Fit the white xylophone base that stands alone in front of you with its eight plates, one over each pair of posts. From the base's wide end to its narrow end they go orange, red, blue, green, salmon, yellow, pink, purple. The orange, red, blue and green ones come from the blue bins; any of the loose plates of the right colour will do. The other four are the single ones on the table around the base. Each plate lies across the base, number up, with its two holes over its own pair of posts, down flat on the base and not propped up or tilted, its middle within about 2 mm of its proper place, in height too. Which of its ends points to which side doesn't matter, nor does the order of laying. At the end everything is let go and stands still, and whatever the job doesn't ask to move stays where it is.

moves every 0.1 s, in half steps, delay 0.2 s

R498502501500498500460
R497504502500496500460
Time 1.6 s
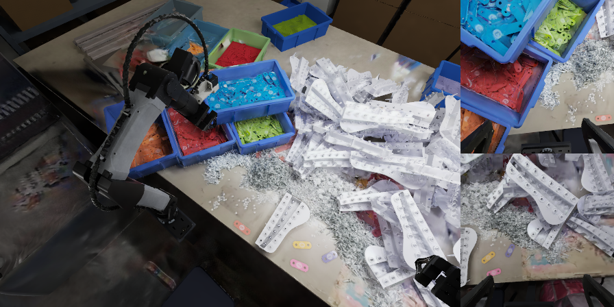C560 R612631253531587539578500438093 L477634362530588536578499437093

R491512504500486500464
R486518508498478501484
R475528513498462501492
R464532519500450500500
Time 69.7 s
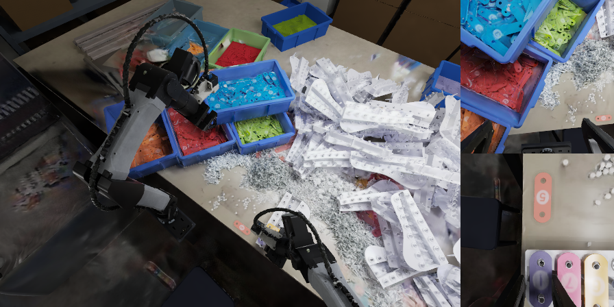C560 R529696275461589521556505583029 L477634362530588536578499437093

R502454503 L506512485500510500464
R504438502 L512518476500516500484
R515416484 L522530459500528500492
R526402468 L529534446502538499500
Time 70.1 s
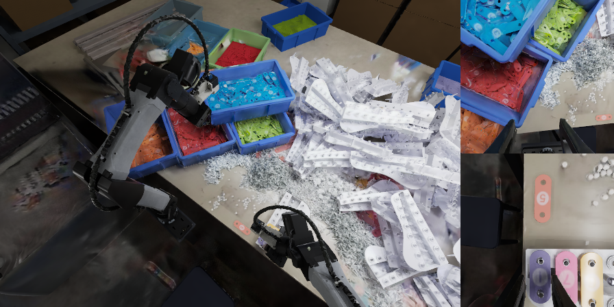C560 R529693276461590519556506583029 L476636361530589534577499436039

R550400443502510499500 L540546430502550499500
R565406427499518498500 L546552421503558498500
R579436422496536498500 L552560412503566498500
R584464422495550496500 L554564408505570496500
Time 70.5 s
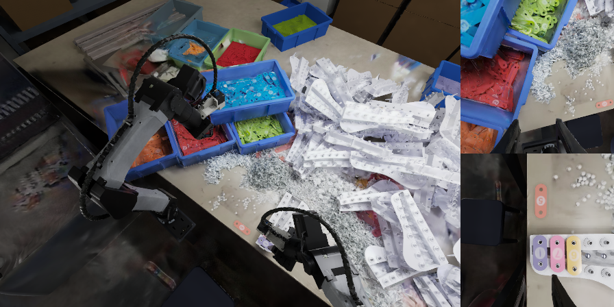C560 R533680272462589524558503581029 L480643352534590526564498423039

R591486428492564496500 L557568405505574496500
R597504426489574496500 L558568404505574496500
R599508429489580496500 L560568406504574495500
R600506431490582497500 L560568406504574495500
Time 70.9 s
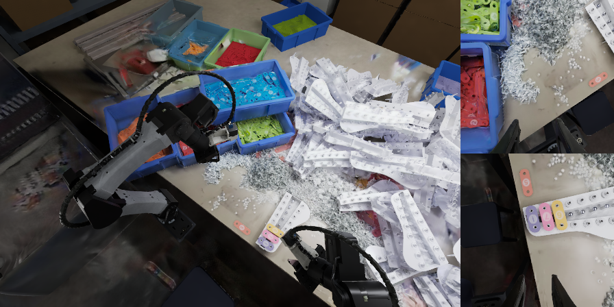C560 R546672262469589534576502565029 L488655336539591511532498405039

R599504432490582497500 L560570406502572493500
R597506433490580497500 L560568403502572493500
R590508433492574499500 L560568406502570493500
R584508435492570499500 L559570409502568493500
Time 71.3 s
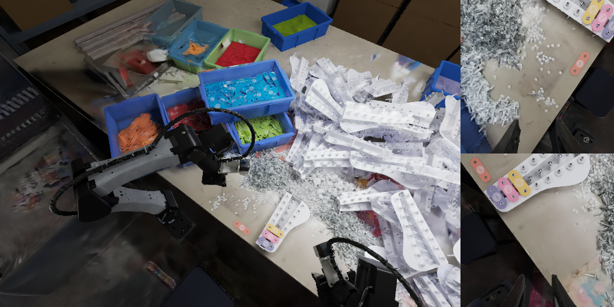C560 R563671253487590541596502528029 L496668319539592495493498400039

R570508443492560499500 L555572417501562494500
R559506451494552499500 L552570419501556494500
R544504462496538498500 L547568433500542493500
R533504471496530498500 L541570442500530493500
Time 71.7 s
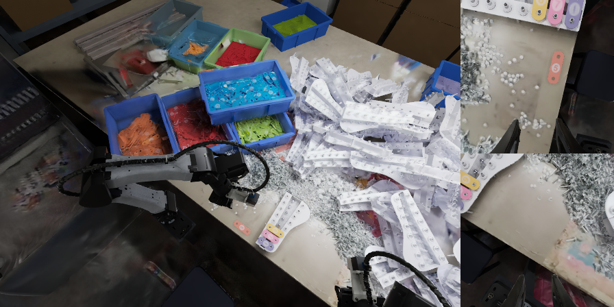C560 R576670245502591541600501491029 L503680304534593483459498409039

R520502480499518498500 L532558459498516491500
R512502486499512498500 L526548468500508493500
R508500491500508497500 L521528482498504494500
R504500495 L517518490
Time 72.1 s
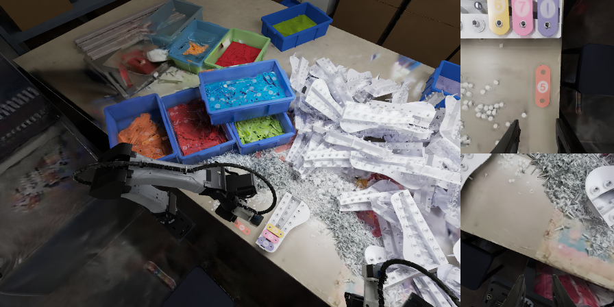C560 R581671241508592539597501477029 L507691295531592478445499417039

R502500496 L509512496
R504500495 L502510496
R504500495 L496510495
R502500496 L494510495
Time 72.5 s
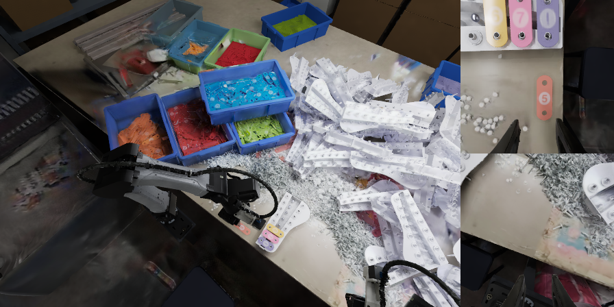C560 R582671241508592538597502476029 L510693294534591477443501418039

R502500496 L492510496
R503500498 L492510496
R503500498 L492510496
R502500496 L492510496
R502500496 L492510496
R502500496 L494510495
R503500498 L496506495
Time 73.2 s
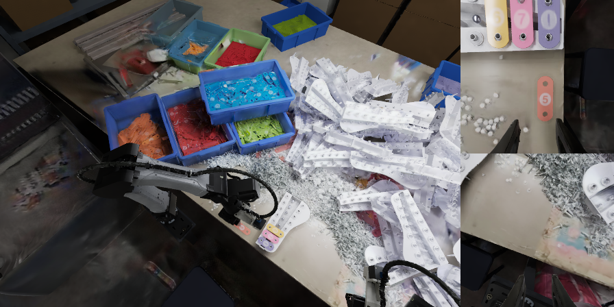C560 R582671240508592538597502475029 L510693294534591477444501417039

R502500496 L498504497
R503502498
R503502498
R503502498
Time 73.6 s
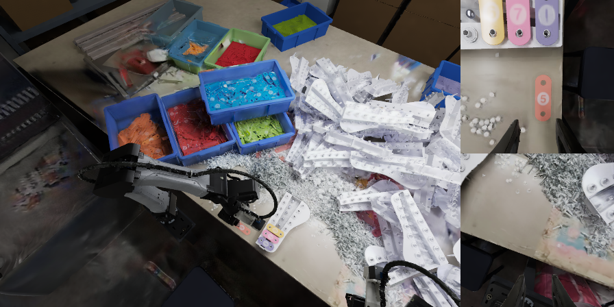C560 R582671240509592539597501475029 L510694294533592477444500417039

R503502498
R503502498
R503502498
R503502498
R503502498
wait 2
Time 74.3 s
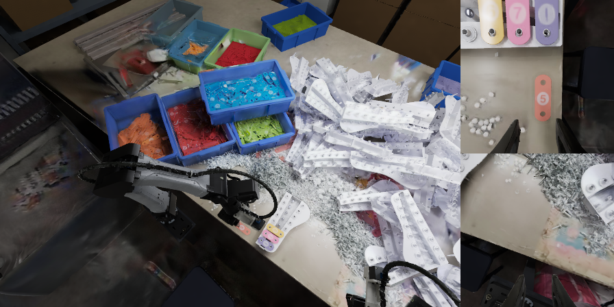C560 R582671240509592539597501475029 L510694294533592477444500417039

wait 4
L502514496
L501530492
L502544489
L504544489500502497500
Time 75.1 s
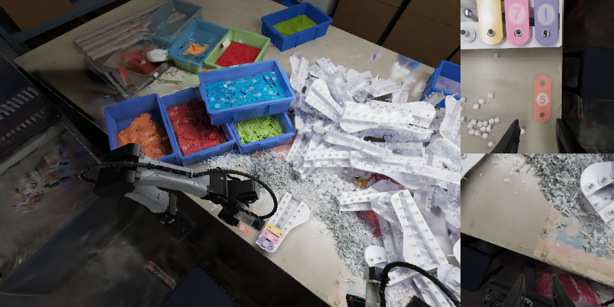C560 R582671240510592539597500474029 L509695293532592477444499417039

L512536493501500494500
L516520498501500492500
L517516500501500492500
L514518502502500493500
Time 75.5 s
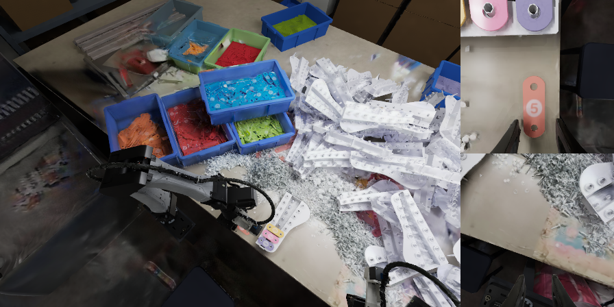C560 R582671240510592539597500474029 L508703291530592476443497418039

L510524500
L503522500
L491518502
L480518503503498508500
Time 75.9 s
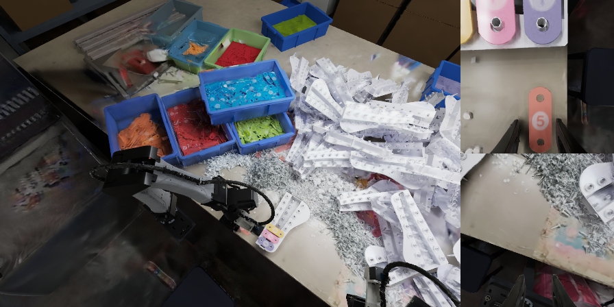C560 R582671240510592539597500474029 L512704291536590475442501418039

L474514505504500509500
L470514507504500509500
L468512507503500510500
L465512506503500510500
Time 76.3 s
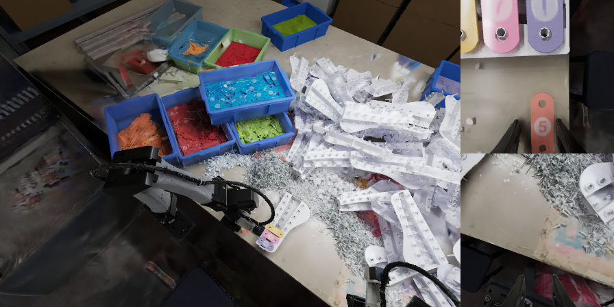C560 R582671240510592539597500474029 L512704291537589475443501418039

L468512507503500510495
L469512505504500509495
L472512506506500511492
L473512507506500511492
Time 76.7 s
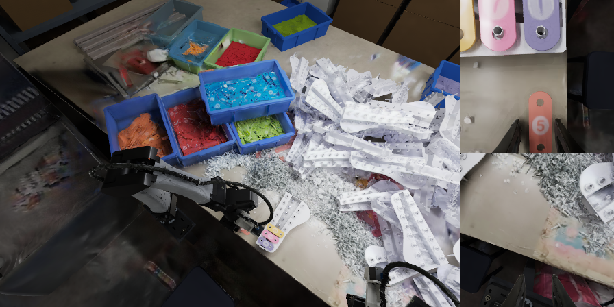C560 R582671240510592539597500474029 L512704290538589474443501418036

L473512507506500511492
L474512509506500511492
L474512509506500511492
L474512509506500511492
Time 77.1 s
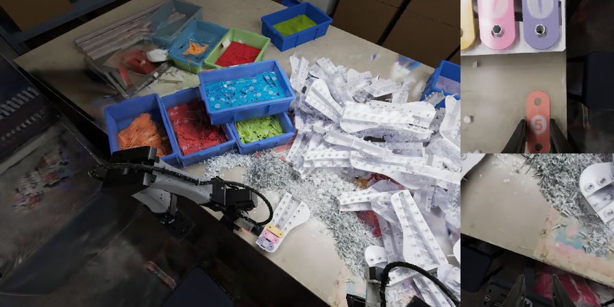C560 R582671240510592539597500474029 L512704290538589475443501418025

L473512507506498511495
L473512507506498511495
L474512509504500509506
L474512509504500509500
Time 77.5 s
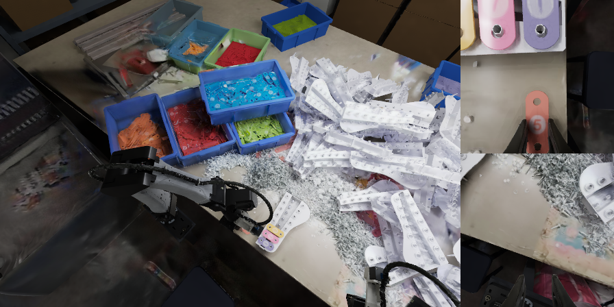C560 R582671240510592539597500474029 L512704290538589475443501418023

L476512508504500509500
L475512506504500509500
L500500500500500500500
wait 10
L497498500
L497492500
L500480500
L500466500
L503438500
L511414502
L536386501499500488500
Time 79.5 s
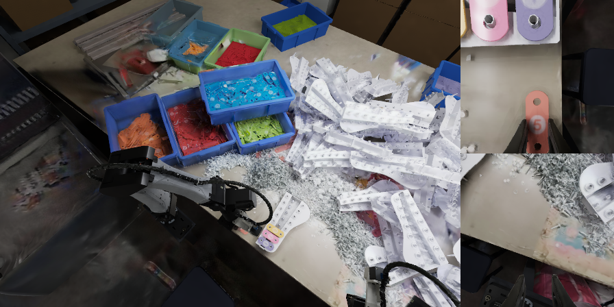C560 R582671240510592539597500474029 L508704290532591474443497418023

L546374501500500487500
L580406500497500490500
L608440502494500489500
L631476502493498490500
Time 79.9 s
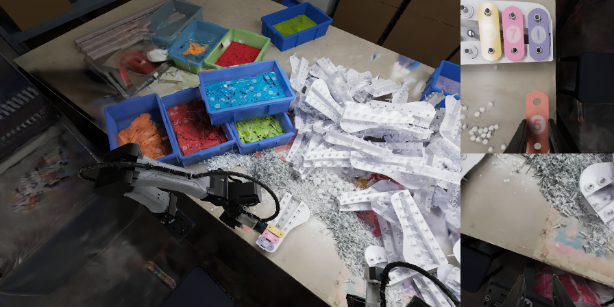C560 R582671240510592539597500474029 L513690290535590474443499418023

L641490505493498490500
L635492507492498483500
L630494508493498478500
L596504508495498479500
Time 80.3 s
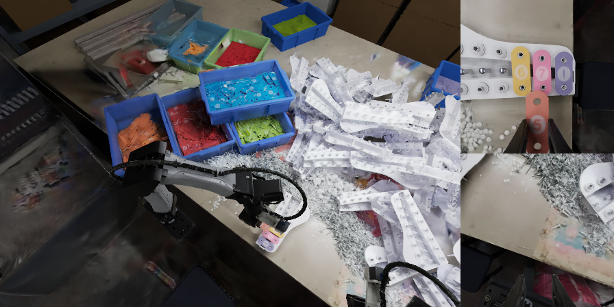C560 R582671240510592539597500474029 L529689291532591473443496418023

L570512508496500481500
L552502506496500481500
L544492505496500481500
L535488504497500482500
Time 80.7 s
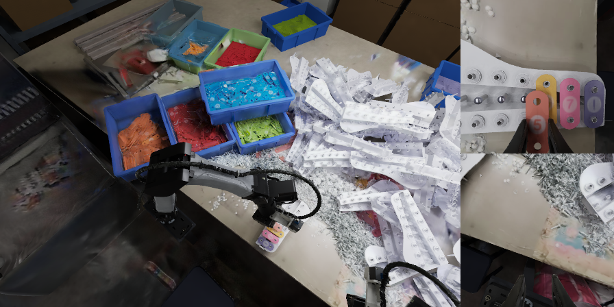C560 R582671240510592539597500474029 L539694292534590471444495418023

L530490503498500487500
L527492503499500488500
L525490504499500488500
L525490504499500488500
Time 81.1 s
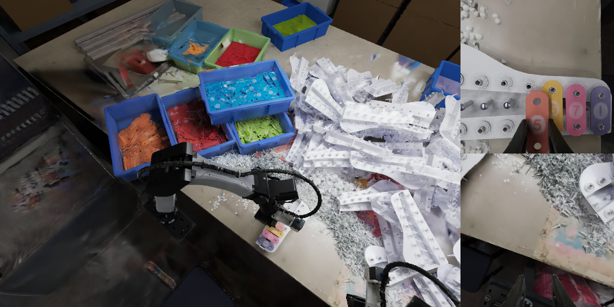C560 R582671240510592539597500474029 L540694292537588471444496417023

L525490504499500488500
L524490502499500488500
L524490502499500488500
L524490502499500488500
L524490502499500488500
L524490502499500488500
L521492502498500491500
L517494502500500493500
L517494502498500494500
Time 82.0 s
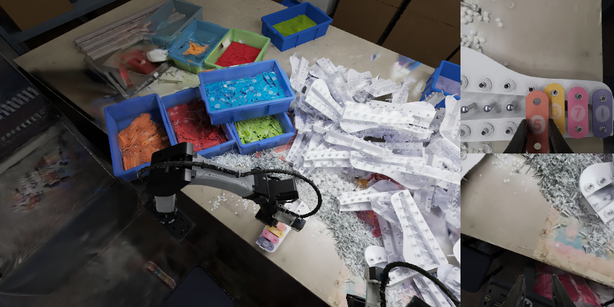C560 R582671240510592539597500474029 L542693292538588471444497417023

L517494502498500494500
L517494502498500494500
L517492502500500493500
L517492502500500493500
L517492502500500493500
L514492502500500493500
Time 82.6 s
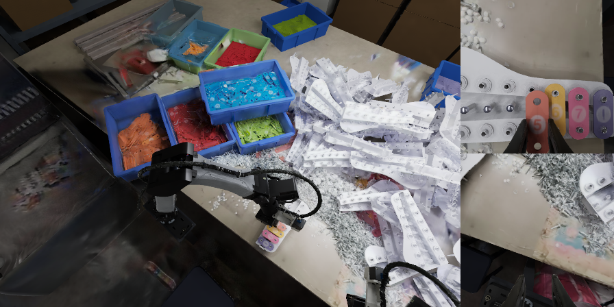C560 R582671240510592539597500474029 L542694292538588471444497417023

L514492502500500493500
L514492502
L511492502
L511494502
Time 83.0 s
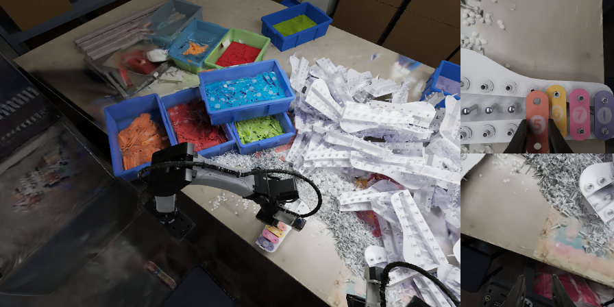C560 R582671240510592539597500474029 L542693292539587471444498417023

L511494502
L513498498
L515502496498500497500
L515506494
L516508491499498498500
L517500492
L518494494
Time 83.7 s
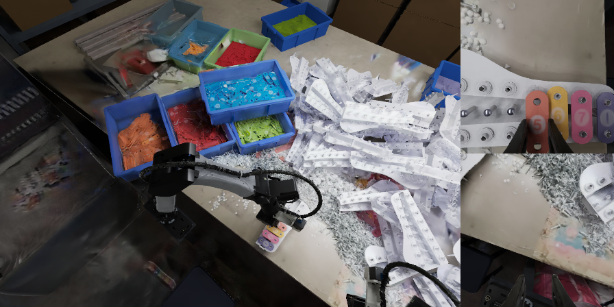C560 R582671240510592539597500474029 L543695292539587471444497417023

L516494498
L516494498
L515494496
L515494496
